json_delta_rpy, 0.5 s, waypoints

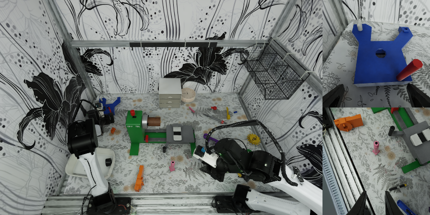R 109 -124 214, 26 50 -82, 90 -45 1, 30. L 524 438 32, 86 5 -51, 9 -99 5, 94. Camera -125 60 884, 64 -1 -77, -1 -100 0

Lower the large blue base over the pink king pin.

{"right": {"position": {"x": 0.4, "y": 0.6, "z": 0.6}, "rotation": {"roll": -0.6, "pitch": 0.3, "yaw": 0.0}, "grip": 0.31}, "left": {"position": {"x": 7.8, "y": -9.6, "z": -2.2}, "rotation": {"roll": 0.1, "pitch": -0.2, "yaw": -2.1}}}
